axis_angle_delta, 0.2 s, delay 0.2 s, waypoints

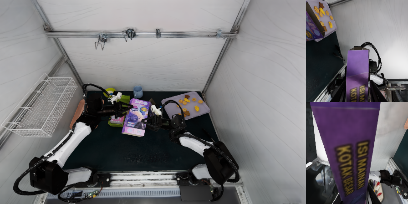R 227 -5 322, 0 98 18, 18 17 -97, 26. L 300 68 348, 23 -96 -14, -18 -19 97, 37. Camera -125 -41 927, 63 -2 -78, -2 -100 1

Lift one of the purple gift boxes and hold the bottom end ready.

right rotation: 0.36 0.86 0.37 0.4; gripper: 2.1
left position: 0.2 0.0 0.0; rotation: -0.05 0.11 0.99 0.4; gripper: 5.5
